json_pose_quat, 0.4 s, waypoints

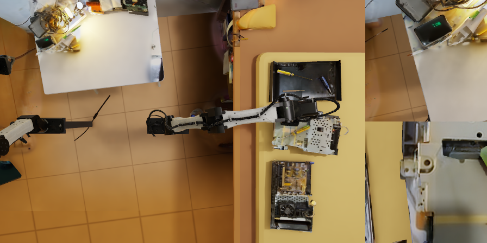R 49 -849 203, -8 -49 -87, -99 10 3, 7. L 269 310 271, 48 -4 -88, -9 -100 0, 31. Camera 24 -369 1300, 0 -1 -100, 0 -100 1
{"right": {"position": [0.049, -0.849, 0.203], "rotation": [0.201, 0.651, -0.715, 0.160], "gripper": 0.007}, "left": {"position": [0.269, 0.310, 0.271], "rotation": [0.009, 0.968, -0.042, 0.249], "gripper": 0.031}}

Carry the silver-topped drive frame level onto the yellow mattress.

{"right": {"position": [0.061, -0.896, 0.209], "rotation": [0.214, 0.646, -0.701, 0.211], "gripper": 0.000}, "left": {"rotation": [0.009, 0.967, -0.042, 0.249], "gripper": 0.032}}
